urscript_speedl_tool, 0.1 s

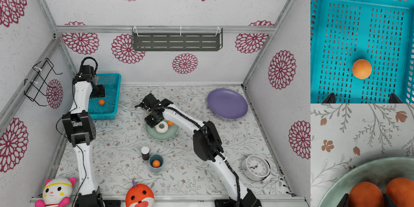R -23 842 537, -23 94 27, 74 -1 67, 38. L -347 767 683, -7 90 44, 99 0 16, 61. Camera 880, 0 78 63, 100 0 0

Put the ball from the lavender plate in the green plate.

speedl(in_tool([-0.002, 0.004, 0.000, 0.00, 0.00, 0.00]), a=5) # right
rq_move(165) # right
speedl(in_tool([0.000, 0.000, 0.000, 0.00, 0.00, 0.00]), a=5) # left
rq_move(82) # left
